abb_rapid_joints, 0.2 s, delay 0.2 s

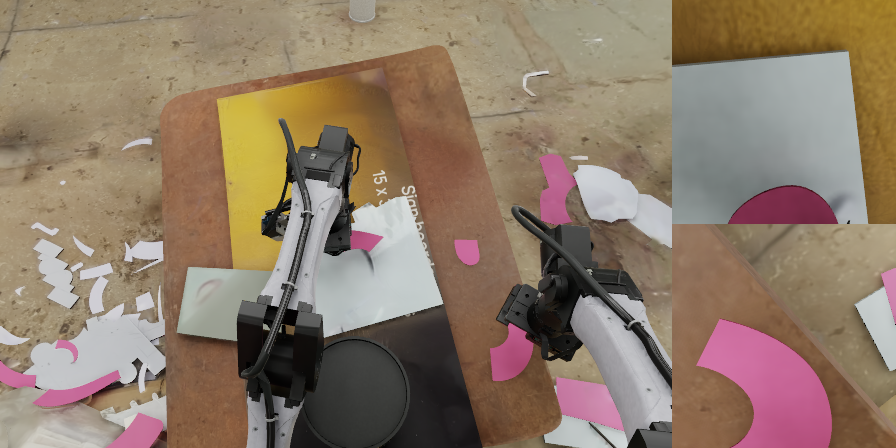R joints -11 90 64 -52 4 27, 310 -257 271, 20 -10 -97, -60 -80 -5, 69. L joints -16 147 150 -83 3 -104, 505 42 270, 16 -9 -98, 99 -2 16, 44. Camera 21 76 1038, 56 -4 -83, -8 -100 0
T_ROB_R: MoveAbsJ [-10.8,89.7,64.0,-52.4,3.7,26.5], vmax, fine, tool0;
T_ROB_R: g_MoveTo 69.1;
T_ROB_L: MoveAbsJ [-15.5,147.2,149.6,-82.6,3.2,-104.0], vmax, fine, tool0;
T_ROB_L: g_MoveTo 44.2;

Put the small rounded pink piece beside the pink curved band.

T_ROB_R: MoveAbsJ [-10.8,92.2,58.7,-46.6,3.7,27.0], vmax, fine, tool0;
T_ROB_R: g_MoveTo 70.0;
T_ROB_L: MoveAbsJ [-15.6,145.5,142.8,-77.1,3.2,-103.6], vmax, fine, tool0;
T_ROB_L: g_MoveTo 41.5;
